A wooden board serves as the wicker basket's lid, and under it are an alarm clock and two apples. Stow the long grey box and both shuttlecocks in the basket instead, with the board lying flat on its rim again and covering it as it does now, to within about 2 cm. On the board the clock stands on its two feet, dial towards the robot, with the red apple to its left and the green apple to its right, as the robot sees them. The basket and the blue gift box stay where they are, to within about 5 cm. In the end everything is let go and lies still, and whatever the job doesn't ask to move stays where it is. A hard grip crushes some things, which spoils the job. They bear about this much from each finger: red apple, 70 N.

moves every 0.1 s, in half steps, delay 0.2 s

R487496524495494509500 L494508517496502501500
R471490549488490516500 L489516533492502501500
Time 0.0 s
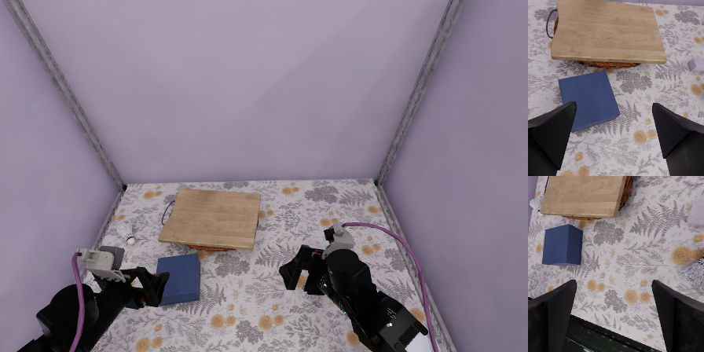C545 R520659327459547578585550514084 L431653324524528593596481480084

R458484571485486524500 L482528558488504502500
R441470579486480530500 L486530571486510502500
R435450576493476537500 L493524578488518502500
R436438570499476540500 L497518580492522501500
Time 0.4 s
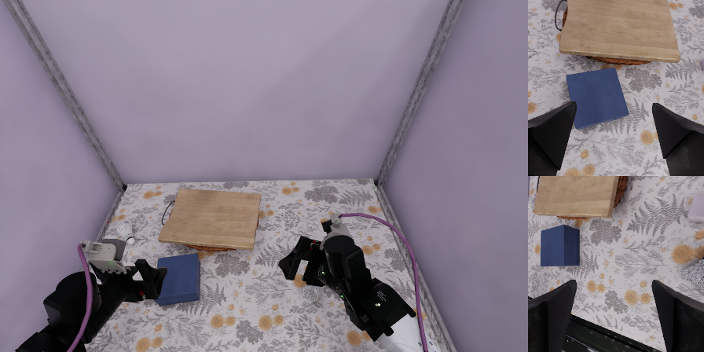C545 R518665336457556571583555507084 L426659330519538591597482487084

R438436570500478540500 L499506583496522499500
R438446570499478538500 L496490586502520500500
R450452552502482533500 L501466569510518499500
R458466545502484533467 L496458574512516500460
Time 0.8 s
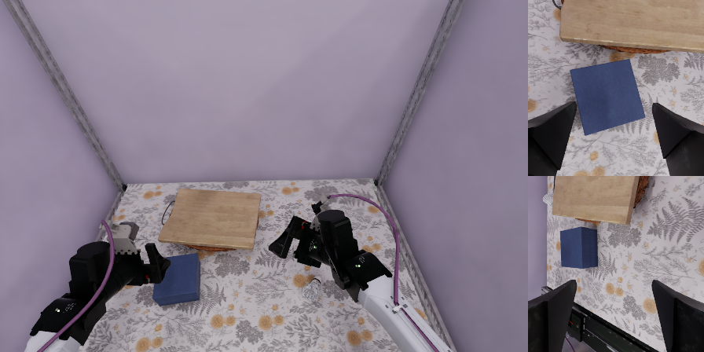C545 R512663345445554563575566508084 L423671340522553582597480487084

R462478539500484532467 L491464580510516501460
R461490545497482534476 L483478593506514503460
R469494538498484528500 L487480577506512503479
R469502534498484528500 L486482575504512503484
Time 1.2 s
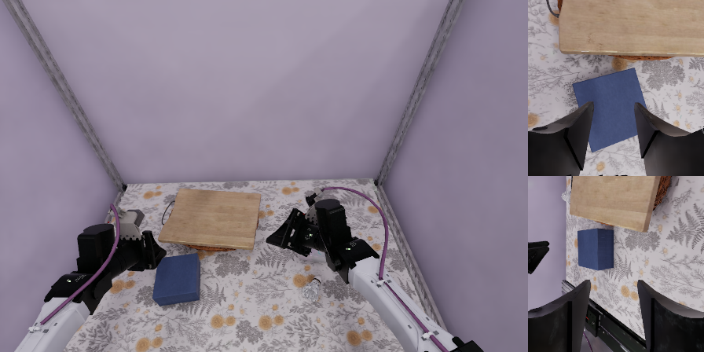C545 R507666352434550556564576508051 L421674351526558577596479483041

R470504528500484530500 L485478579504512503494
R472520530496482532500 L479482592502512502500
R477524523494484525500 L482488572502510502500
R479532519492484527500 L483496566498510502500
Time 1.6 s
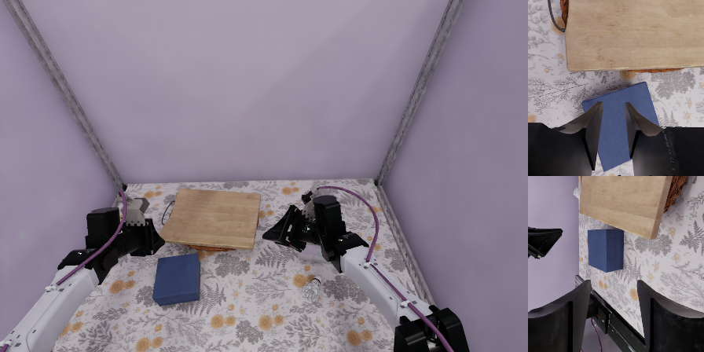C545 R504670357426545550555583507051 L418677363527563573596479481025

R477530517494482529500 L483496568496512501500
R477540521494482531500 L478498586494512503500
R482532516494484525500 L481498568496510501500
R482534514494484527500 L480506560492510503500
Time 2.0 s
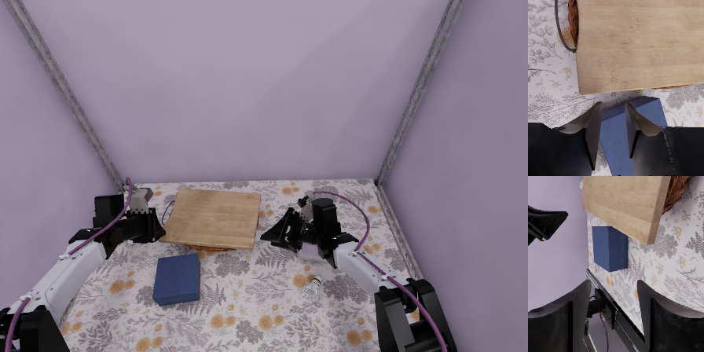C545 R502679361418540542545589503051 L415681374529567568596480480025

R482528516498482530500 L480506558490510503500
R481540520496482532500 L475504577490512503500
R486534514494484525500 L480504560492510501500
R486528510497484524500 L478512554488510500500
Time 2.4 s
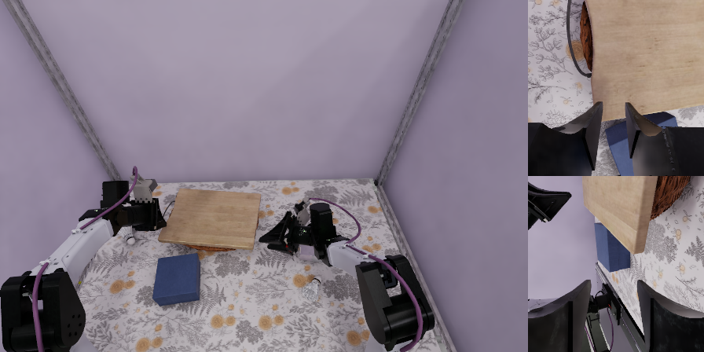C545 R500687363413534536537593499051 L412685383529572563596480479025

R487514508501486524500 L481510548488510500500
R486512512501486522500 L482502558490510501500
R488514513499488520500 L483506550490508499500
R492500511502490516500 L486502526490506499500
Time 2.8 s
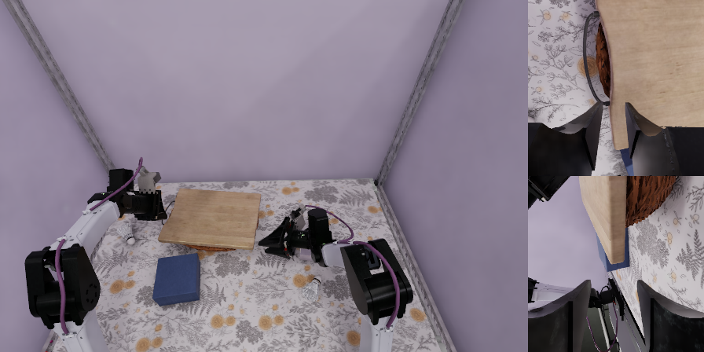C545 R498696364409528529528596494051 L409690393529577557595481478025

R494482513508492513500 L487498518490506497500
R496470514511494510500 L490492515492506497500
R496468514513494508500 L489490519496506497500
R496474512509494505500 L492492515496506497500
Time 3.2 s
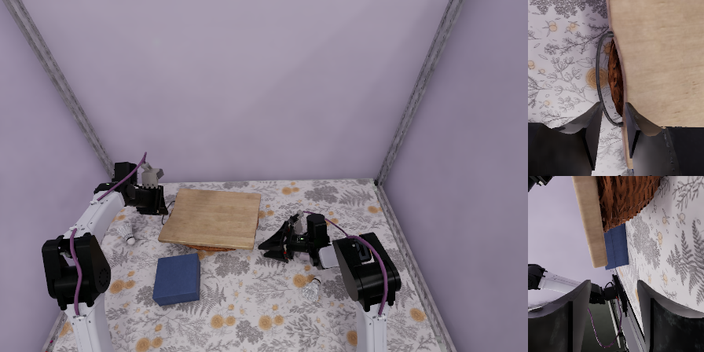C545 R498701364406524526522597491051 L407693400529580552595480477025

R496478512509496505500 L492494511496504497500
R496478512507496505500 L492490513496504497500
R497484508505496505500 L492490513
R499492504 L490490513498504498500
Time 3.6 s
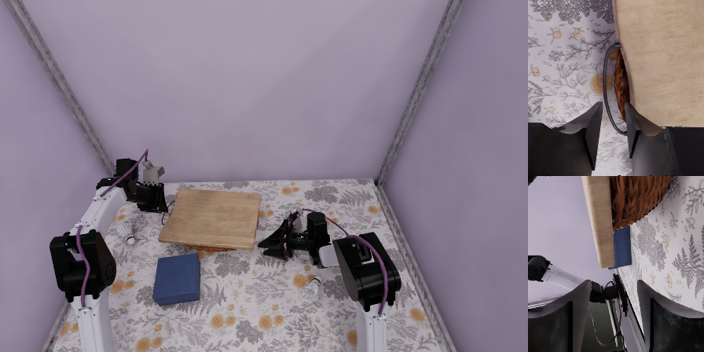C545 R497699365406522525521597493051 L406695402529582550595480476025

L491490507
L494486503
L494484499
L496480499
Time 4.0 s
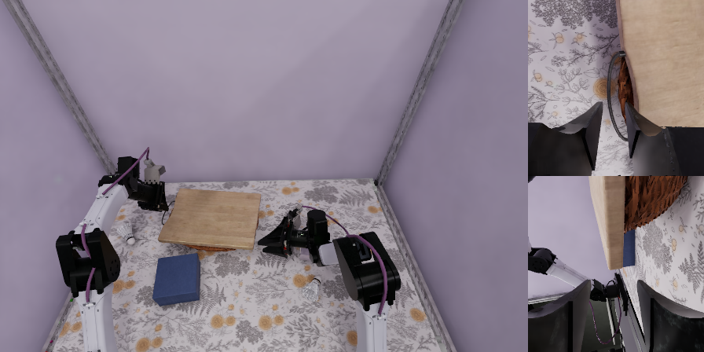C545 R497697366405520524519598495051 L406696404530583548595480476025

L496480501
L495480503
L495482503
L498488502
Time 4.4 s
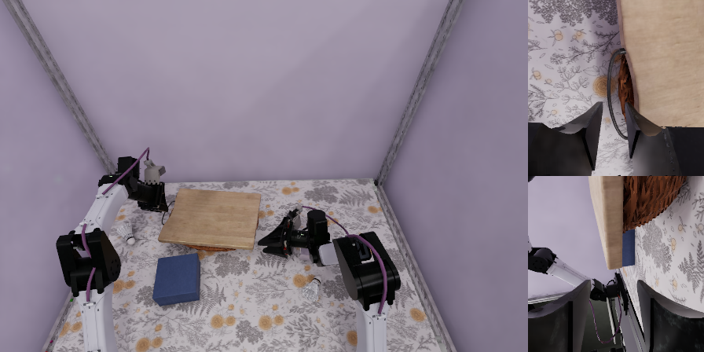C545 R497697366405520524519598495051 L405695404530583547595480476025

L502496498
L504500499
hold
hold
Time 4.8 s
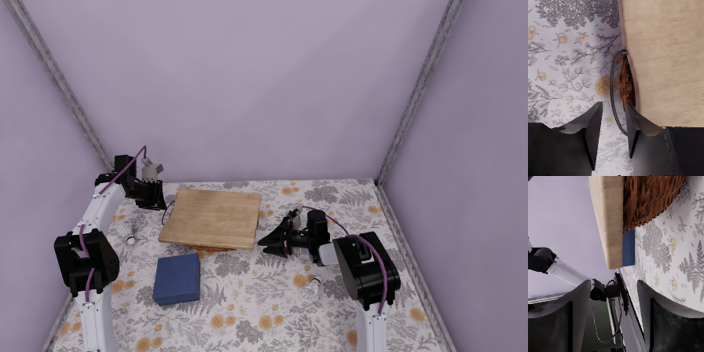C545 R497697366405520524519598495051 L405694404531582548595479475025

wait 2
R481502503 L499512510
R465504507 L496526518
R454506512 L499536524
R446508511 L501542524
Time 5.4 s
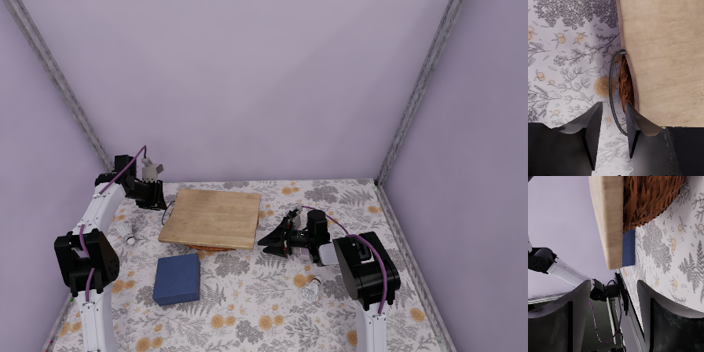C545 R497697367405520524519598495051 L405694405531582548594479475025

R446508511 L505536525
R452506514 L508526529
R468504514502506498500 L508512527506500501500
R472502514502506498500 L505502523508500501500
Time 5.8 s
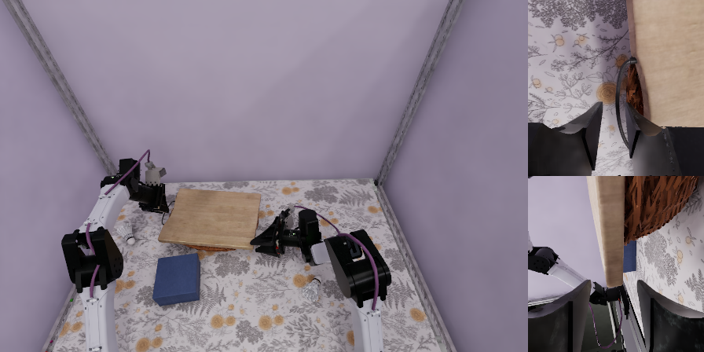C545 R489699368405520522519598495051 L404701407532583545594477476025

R474502513502506498500 L504498517506498501500
R472504512 L505496511
R473504508 L505496511
R479504505 L502502514
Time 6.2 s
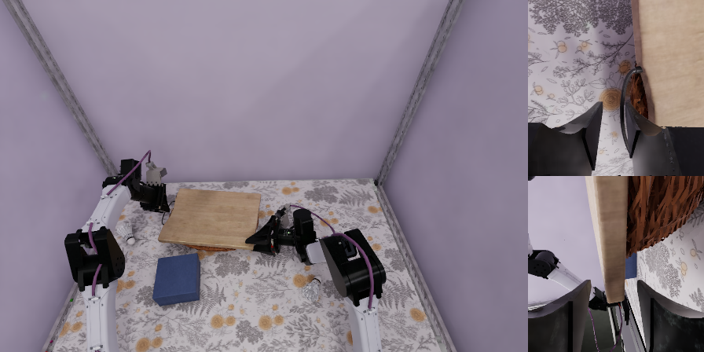C545 R486699369405521524520598495051 L404702408532583546594478475025

R487500504 L502506516
R491498505 L500512518
R492498503 L500514516
R492498503 L498512512
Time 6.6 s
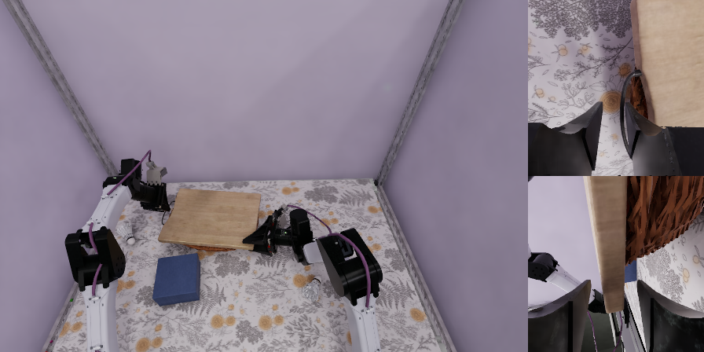C545 R484700369405521524520598494051 L405702409532582548594478475025

R492498503 L497508508
R494498503 L495504505
R496498501 L495504505
L495502505
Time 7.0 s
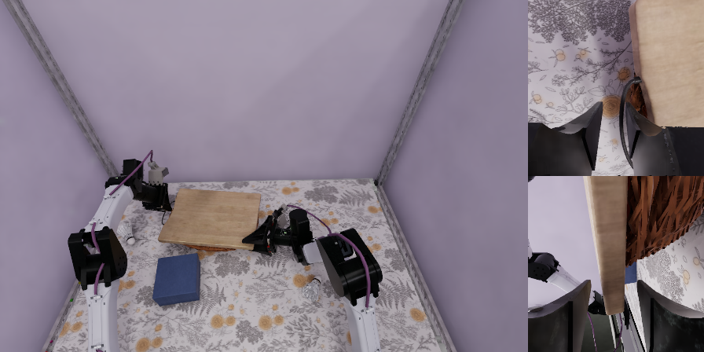C545 R484700370405521525520598495051 L405703410532582547594478474025

L497502506
L497502506
L495502505
L495502505
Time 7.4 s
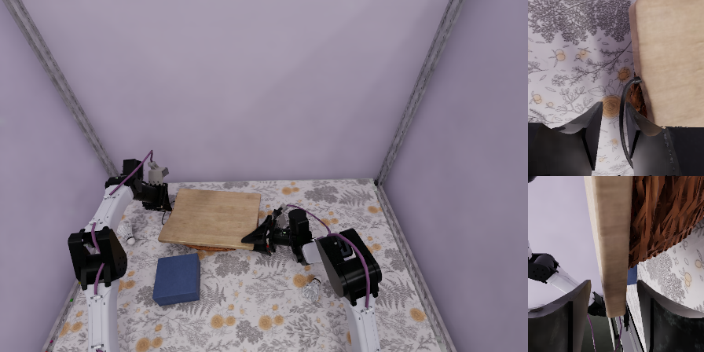C545 R483700370406521526520598495051 L405703410532582547594478474025

L495502503
L497500504
L495500503
L496500501
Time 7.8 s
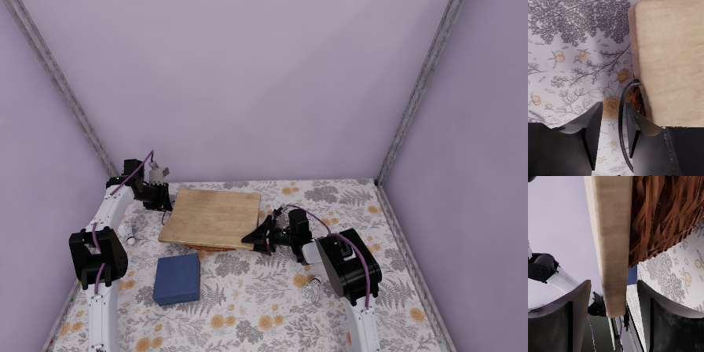C545 R483700370406521526520598495051 L406704411532582548594478475025

L496500501
L496500501
L496500501
L496500501
L496500501
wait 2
R500502500500500500460 L504500501500500500476
R500502498500500500460 L510500497500500500476
R500502500500500500461 L506500499502500502484
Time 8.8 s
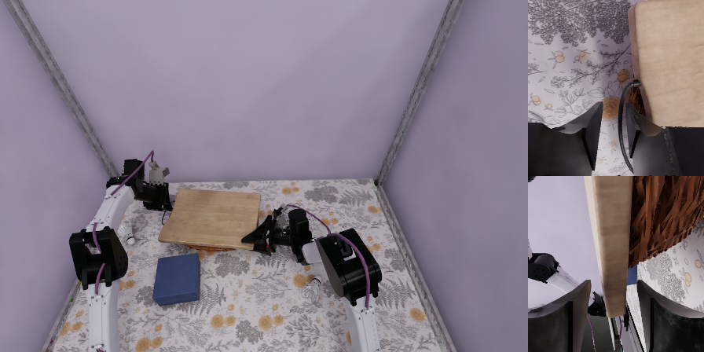C545 R483700370406521526520598495040 L407704411533582547594477475017

R500504500500500500477 L494502497499498504495
R500504500500500500477 L492502497499496504495
R500504500500500500477 L492502497499498504495
R500494500 L492494497
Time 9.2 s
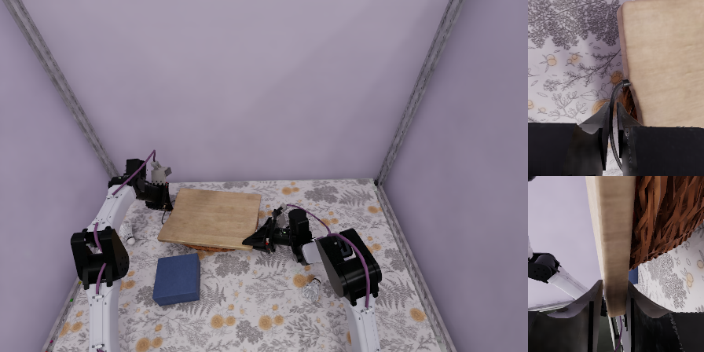C545 R483699370405520525520598495024 L408703411534581547593476473006

R500486498 L494484497
R500476500 L494474497
R500468500 L492466497
R500458500 L494456497
R500450498 L494448497
R500452498 L495448495
R500454498 L495450495
R500460498 L494452497506496503495
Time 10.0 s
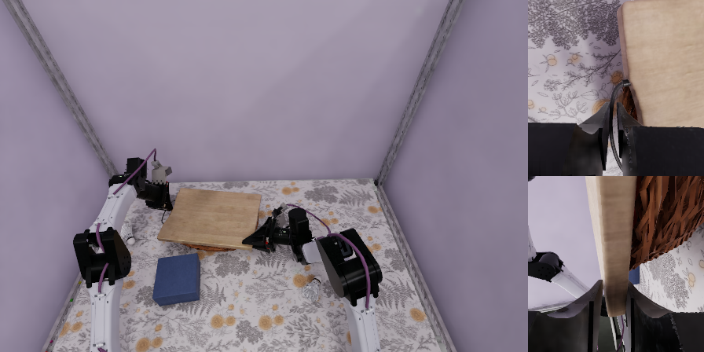C545 R483698370406521525520598494024 L408703411534583545594476474006

R500460498 L494452497506498503495
R500460498 L494452497506498503495
R500460498 L494452497506498501495
R500464498 L494454499506498501495
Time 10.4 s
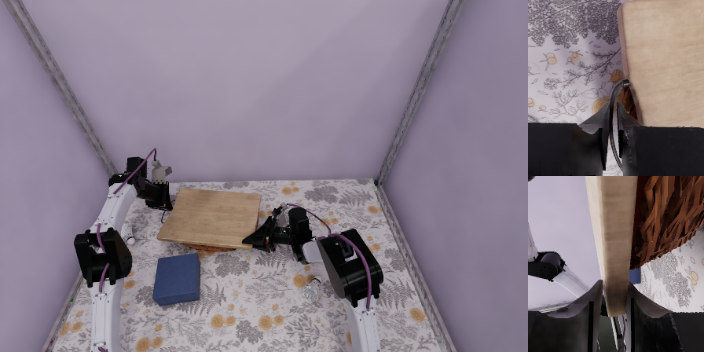C545 R483698370406521525520598493024 L408703411533583545594477474006

R500470502 L494456501508498501495
R499476504508500501490 L495456505510498501495
R499482506510500501490 L497460510510498499495
R499484508510500501490 L497460510512498500495
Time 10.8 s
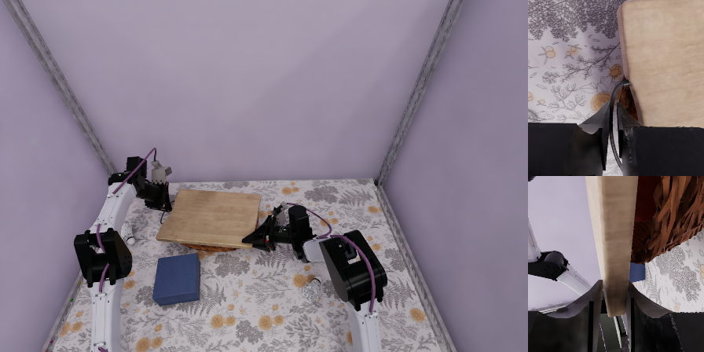C545 R483695369406523524521597490024 L408702409533584543594477475006

R499486508510500501490 L496460512512498500495
R499486506510500501490 L497464510510498499495
R501494504508500501490 L499476510508500499495
L499494508
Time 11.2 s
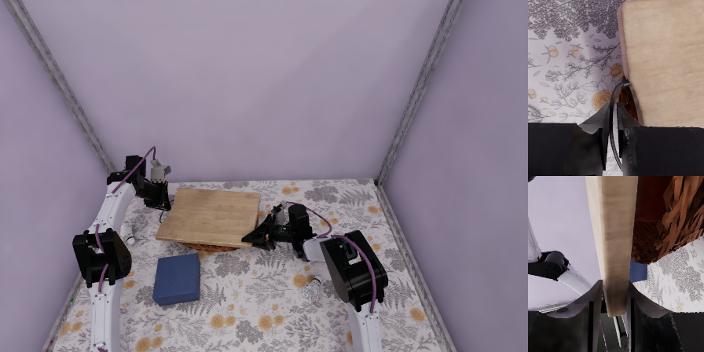C545 R483693370405521524520598493024 L407698410531583545594479475006

R502510502 L499506506
R502510500 L499508506
R500510500 L499508506
R500510500 L499508504
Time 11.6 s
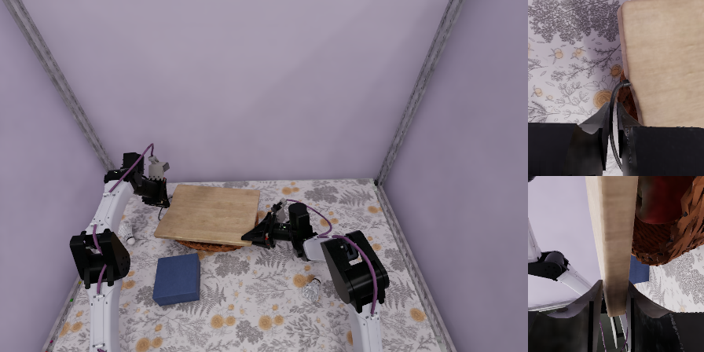C545 R483692370405521525520598495024 L407696410531583547594479474006

R500510500 L499508504
R500510498 L499510504
R502510498 L500510502
R500508498 L500510502
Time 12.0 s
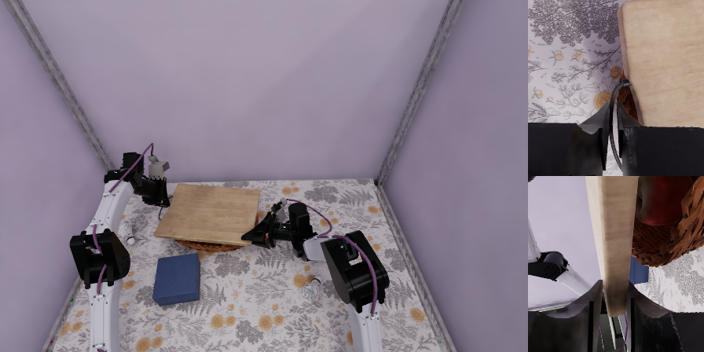C545 R483692370405521525520598496024 L407696410531582548594479474006

R500510498 L500510500
R501510496 L500510500
R501510496 L500510500
R500508498 L500510500
R493510479 L493510481
R487510460 L487512462
R479508433 L477512434
R470498413 L466490412
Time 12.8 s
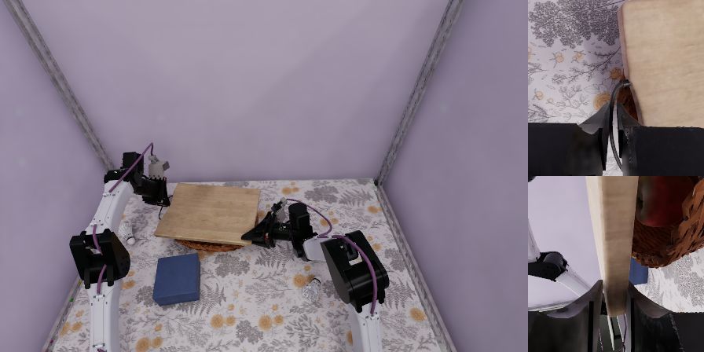C545 R483693369406521526521598496024 L408699410533582547594478474006

R471478429 L469460433508500503495
R472470425 L470456427507500505495
R472474423 L471458431511502506495
R475482420 L476472426509502505495
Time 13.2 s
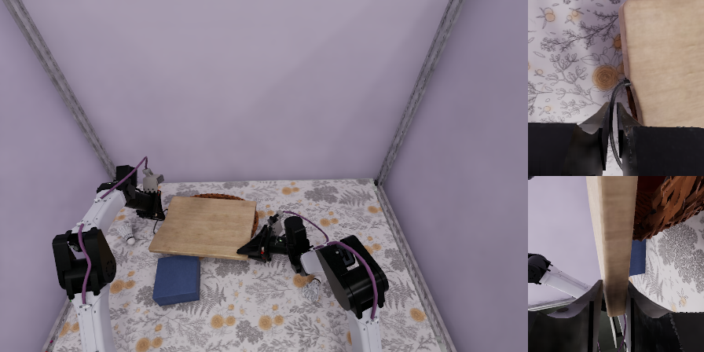C545 R478695358405521525521598495024 L403701398533583544594475476007

R472484411 L471476417507502505495
R470486411 L469476417507502505495
R473488416 L472478422507502505495
R472488413 L473480418507502505495
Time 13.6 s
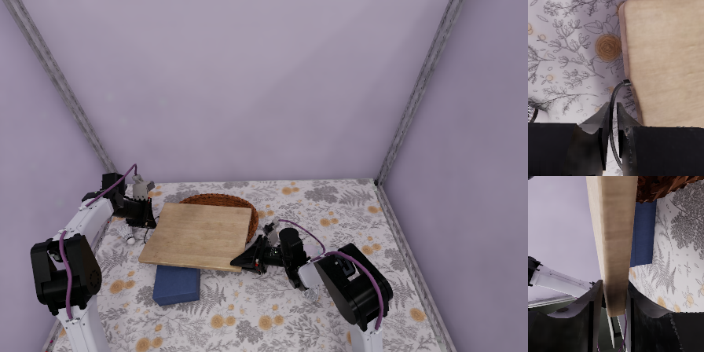C545 R474694346405521525521598496024 L398699386533583545594476476007

R472492411 L473484416508502503495
R476494414 L477488420506502503495
R474496412 L475492418506502503495
R474498410494502499490 L477494416506504503495
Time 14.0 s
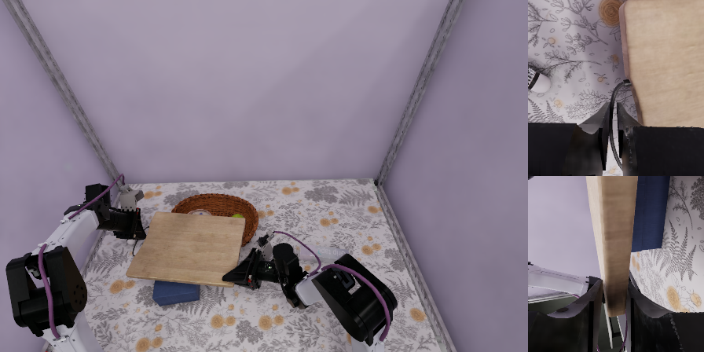C545 R469693334405520525520598498024 L393698373532583546594476476007

R478500412492502499490 L479498418
R476500410492502499490 L478498414
R478500412492502499490 L479498418
R484500425492502497490 L485500429
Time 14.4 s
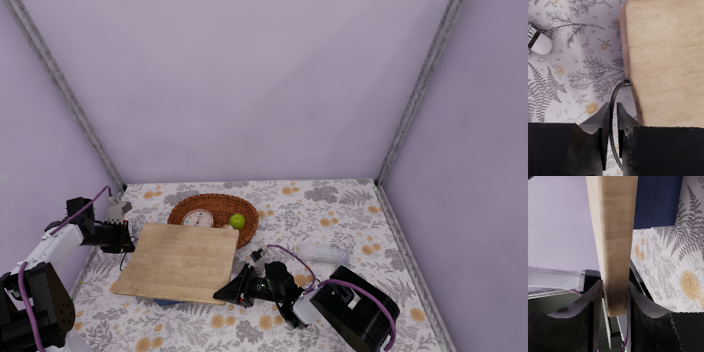C545 R465693323405520525520598499024 L389697363532582547594477476007

R489510436490502497490 L490512440
R493522447490502497490 L497522451
R499524462490502497490 L503526466
R502532474490502497490 L505534476
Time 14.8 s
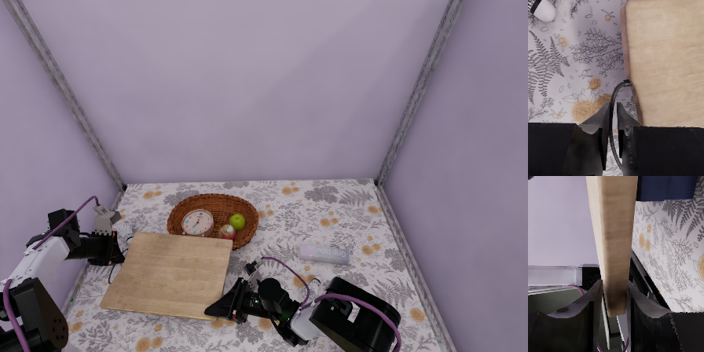C545 R461693314405519526520598500024 L385695353532582549594478476007

R504538486492502497490 L507536491
R506542489492502497490 L507538495
R506540489492500497490 L509538495
R506536489490500497490 L509538495
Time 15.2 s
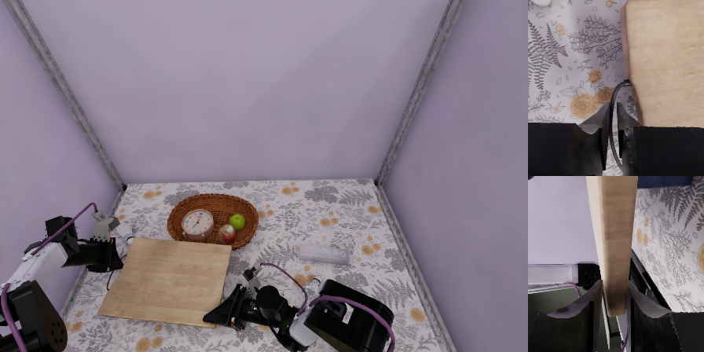C545 R460696311405519525520598500024 L385699350531582548595478476007

R508536489490500497490 L511538495
R508530489490500497490 L511534495
R507530491488502496490 L511536495
R509532493488502496490 L512538498
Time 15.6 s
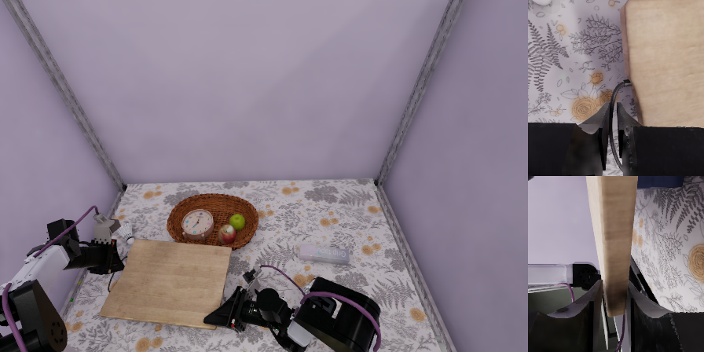C545 R460699311405518526519598501024 L384701350531581549595479476007

R509532493488502496490 L512540498
R509530493489502494490 L512540498
R509524493489502494490 L512536498496504497495
R509522491487502494490 L512534498496504497495
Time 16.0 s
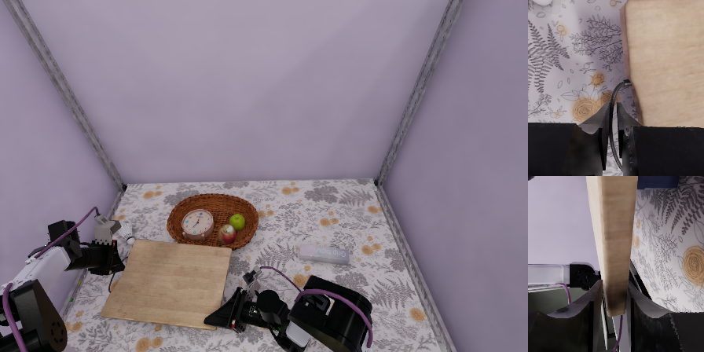C545 R460700311405518526519598501024 L384702350530581550595479476007

R509522493487502494490 L512534498496504497495
R509522493487502494490 L512534498496504497495
R509522493489502494490 L512532498496504497495
R509520493489500494490 L510528497
R505514495492500497490 L508516499
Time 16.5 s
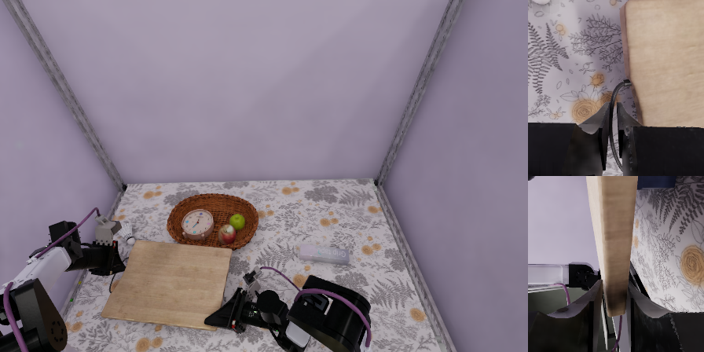C545 R460702311405519526519598500024 L385704350531581549595478476007

R505514495495500495490 L506510499
R505514497497500494490 L506508499
R505516497497500494490 L506508497
R505516495497498494490 L505508497
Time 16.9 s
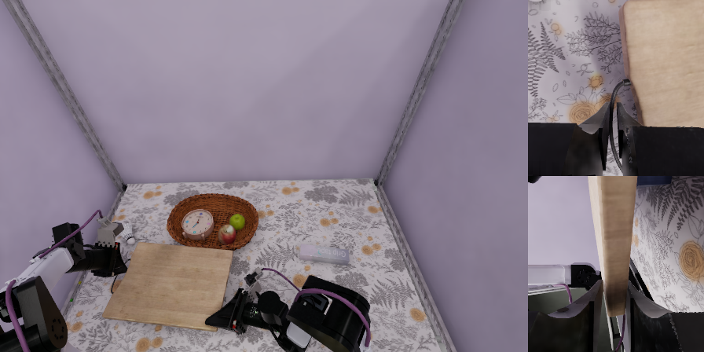C545 R461701311405518526518598497024 L385705350531581549594478475006

R503516494497498494490 L505508495
R503514494497498494490 L505508495
R503514494499498494490 L505506495
R503514494499498494490 L505506495
R503514494499498494490 L503506494
R503514496499498494490 L503506494
R503514496499498494490 L503506494
R503510496499498494518 L503504496
R502506498499498494518 L500500500
R500504498499498496540 L498500500498502500514
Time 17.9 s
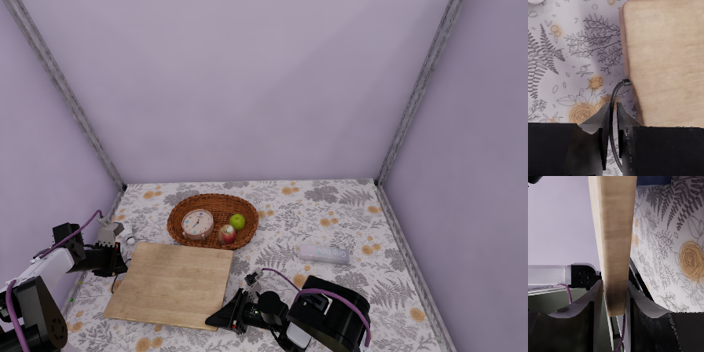C545 R461701311405518526518598497024 L385705351532581549594478475006

R496492501502500502529 L494500499496502499513
R494486503503500505521 L494500499496500499511
R489468509507500511505 L502502486490500497500
R513460506508500513500 L494482473490500497500
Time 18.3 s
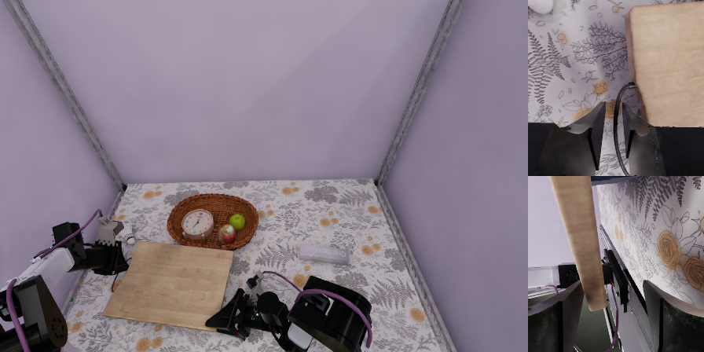C545 R463707309407527524526596493068 L384705353531580552594480474019

R540454501508500513500 L487462460490500497500
R567448497508502513500 L481444449490500497500
R579442499510502514500 L476428440490502499500
R553440507512502516500 L481430445492502501500
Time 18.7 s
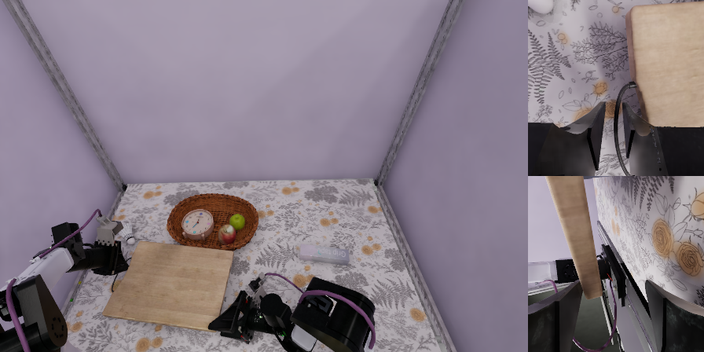C545 R469707306407529522528596492069 L383704352532580552594478475019

R546430516520500515500 L509418461490508503506
R547422523529496512500 L534412474487512504506
R549426523531496508500 L548418476483514504500
R553432525534496503500 L576440478478516501500
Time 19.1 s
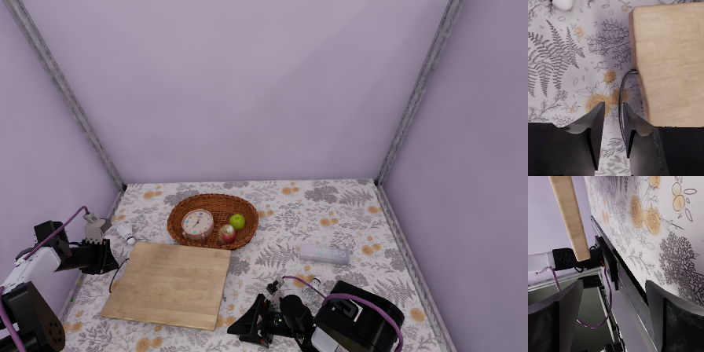C545 R480706304408533522531594490069 L379697351529579554595482475022

R552448521533494494500 L594462477472514498500
R560462518532492486500 L601476482468514500500
R546468518526494489500 L580482473468508498500
R548474517526494485500 L574492476468504498500
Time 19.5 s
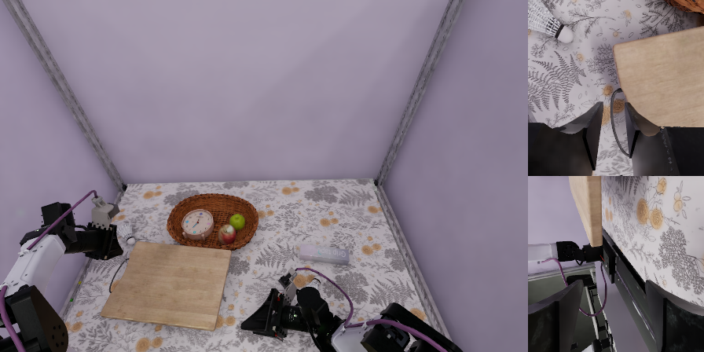C545 R491699307409533525535594503069 L388687359529579554593490465024

R550476517525492483500 L574506478466502499500
R557464524531492482500 L581514485464504501500
R540452530532494490500 L572512478465504501500
R541452528534492489500 L569508481467504502500
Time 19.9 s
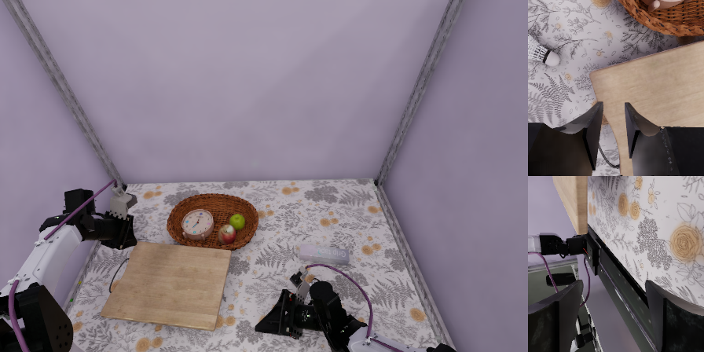C545 R500700306412541525544589508069 L396684364529581552592493461024

R547458525532490486500 L565508481467502504500
R560452531536492485500 L570508489467504506500
R546448535536492489500 L560512478467504506500
R545450528536490487500 L562514476465504507500
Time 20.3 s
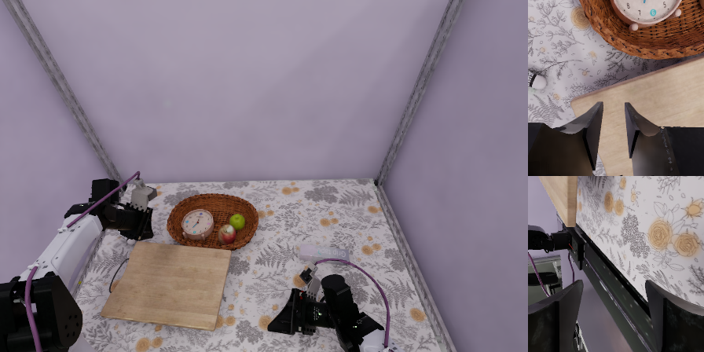C545 R508699307416547526552584516069 L407684371529582549590494457024

R549454525536488485500 L558514476464504509500
R562450531539490483500 L562510486466504511500
R550450533538492487500 L548512474466504510500
R549450529538488485500 L553516469466506510500
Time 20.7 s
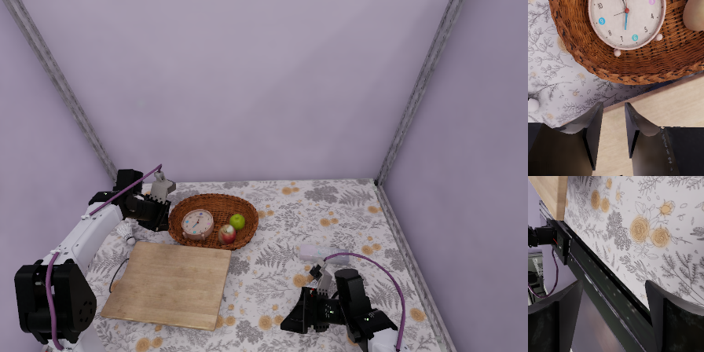C545 R517697308420553528559577524069 L418684379529584546588496452024

R553454527539486483500 L550518471464504511500
R566450533541488481500 L557518482466506515500
R554454536538490485500 L542520473466504513500
R552458531537488483500 L545534464464508515500
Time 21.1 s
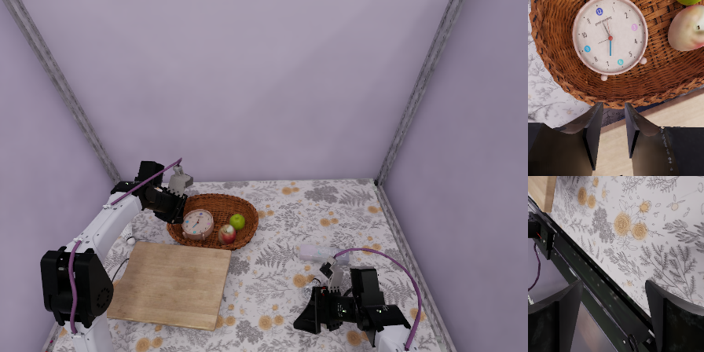C545 R528694309425557532566568534069 L429684387528586544585498448024

R557462528537486481500 L542542461463508517500
R570456536541488477500 L544544474465508519500
R559458538539492481500 L529540466467506518500
R562460535539488479500 L524556455465506519500
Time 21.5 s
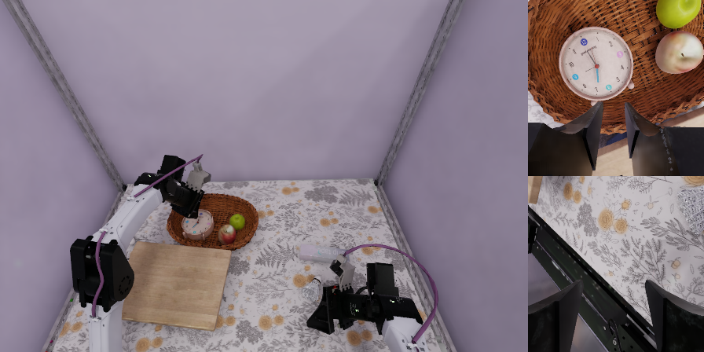C545 R536692310429561534570558541069 L440688393527587540582501443024

R572460534542488475500 L517566448465508519500
R580460537542490473500 L514564456467508520500
R589458541545490470500 L501550452470506516500
R592460537545486466500 L488530444472502514500
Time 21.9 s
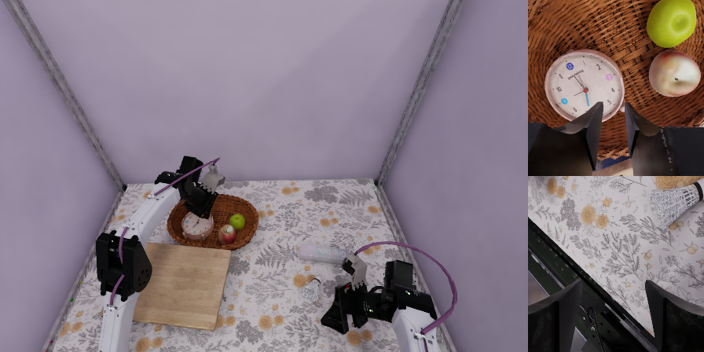C545 R546690312434563540574547548069 L448696396525590536579502439024

R586462536541486467500 L480508439474502513500
R588466534539488467500 L480498439476502513500
R582470532537488467500 L480498439476502513500
R579472531533490468500 L480498439476502511500
